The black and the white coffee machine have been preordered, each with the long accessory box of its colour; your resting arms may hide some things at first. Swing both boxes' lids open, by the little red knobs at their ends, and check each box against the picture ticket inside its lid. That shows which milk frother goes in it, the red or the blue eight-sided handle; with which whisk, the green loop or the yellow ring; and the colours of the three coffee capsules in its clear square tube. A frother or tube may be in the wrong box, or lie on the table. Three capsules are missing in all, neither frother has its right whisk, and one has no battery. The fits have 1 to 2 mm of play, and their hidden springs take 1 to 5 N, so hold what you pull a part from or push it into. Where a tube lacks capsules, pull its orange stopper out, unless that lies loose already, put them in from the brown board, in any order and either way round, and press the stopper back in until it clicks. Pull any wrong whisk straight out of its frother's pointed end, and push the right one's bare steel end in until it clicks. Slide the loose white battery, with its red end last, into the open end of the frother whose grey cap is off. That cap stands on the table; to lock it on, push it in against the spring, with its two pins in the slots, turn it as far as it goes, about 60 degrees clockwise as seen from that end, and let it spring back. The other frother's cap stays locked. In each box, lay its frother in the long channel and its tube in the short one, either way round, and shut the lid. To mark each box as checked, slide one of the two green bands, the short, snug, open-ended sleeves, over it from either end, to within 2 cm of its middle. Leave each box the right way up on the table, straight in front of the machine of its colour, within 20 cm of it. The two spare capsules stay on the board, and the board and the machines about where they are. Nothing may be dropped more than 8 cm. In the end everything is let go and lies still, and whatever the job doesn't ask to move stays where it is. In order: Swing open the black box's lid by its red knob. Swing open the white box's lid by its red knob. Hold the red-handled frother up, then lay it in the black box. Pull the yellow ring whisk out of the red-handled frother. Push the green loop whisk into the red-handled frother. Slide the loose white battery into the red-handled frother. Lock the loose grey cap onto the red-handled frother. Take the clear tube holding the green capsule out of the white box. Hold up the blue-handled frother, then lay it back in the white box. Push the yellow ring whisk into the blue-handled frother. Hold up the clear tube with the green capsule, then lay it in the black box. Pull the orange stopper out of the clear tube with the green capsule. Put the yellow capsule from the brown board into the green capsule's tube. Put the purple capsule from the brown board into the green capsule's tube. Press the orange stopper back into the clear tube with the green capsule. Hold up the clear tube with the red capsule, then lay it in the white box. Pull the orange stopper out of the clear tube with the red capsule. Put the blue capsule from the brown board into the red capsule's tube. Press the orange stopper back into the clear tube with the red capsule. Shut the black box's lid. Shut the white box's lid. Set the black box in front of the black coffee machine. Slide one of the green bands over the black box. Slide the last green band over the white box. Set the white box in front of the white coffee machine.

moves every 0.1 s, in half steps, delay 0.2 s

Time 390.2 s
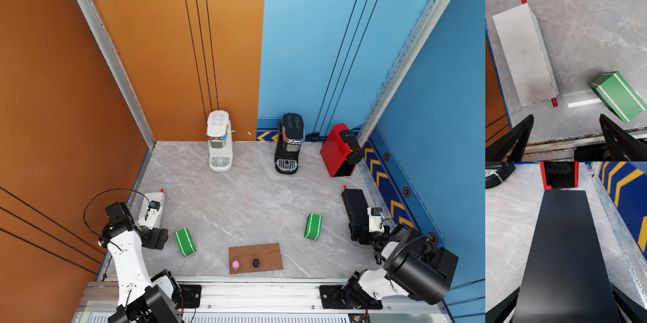C550 R623718345502563578600500497094 L420698327507592539596505472094

L563510490510558476500
L565510488510556476500
L567510487510556474500
L569508487510556474500
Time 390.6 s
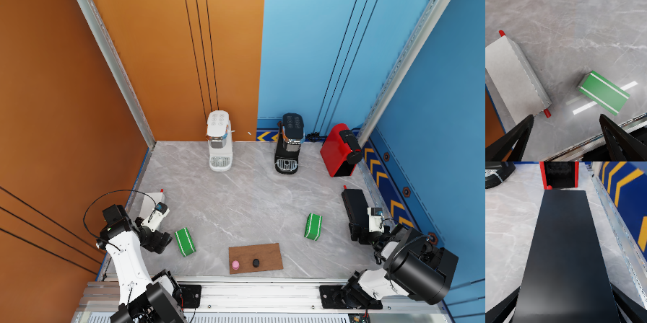C550 R623718345502563578600500497094 L426697327524587542584504446094

L566508485510554474500
L566506485510554474500
L566502485512554474500
L568500483512554472500
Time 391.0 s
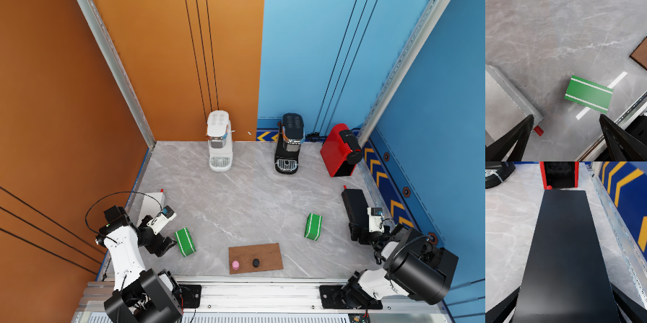C550 R623718345502563578600500497094 L433698327540583538568501426094

L564506484510548474500
L558512485508542476500
L550514484507534479500
L540516483501522482500
